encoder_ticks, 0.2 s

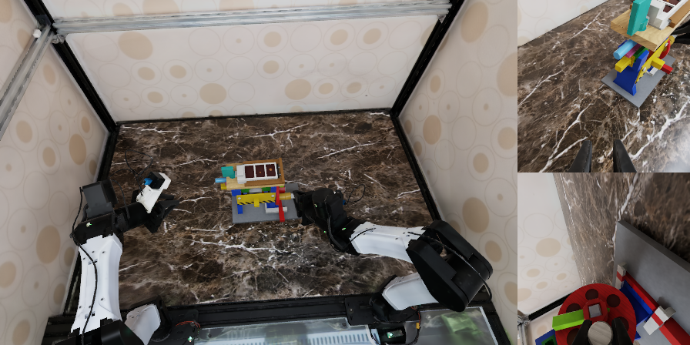R joints 36 83 27 26 9 108, 329 -104 92, 79 36 -50, -54 1 -84, 15. L joints 16 62 47 -40 50 48, 278 253 201, 57 -63 -53, -74 -67 0, 19. Camera -113 46 927, 54 -4 -84, -7 -100 0
2455,2998,2358,2348,2153,3277,15,2230,2754,2586,1589,2617,2591,19

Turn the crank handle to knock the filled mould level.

2439,3004,2395,2369,2136,3262,13,2230,2754,2586,1589,2617,2591,19
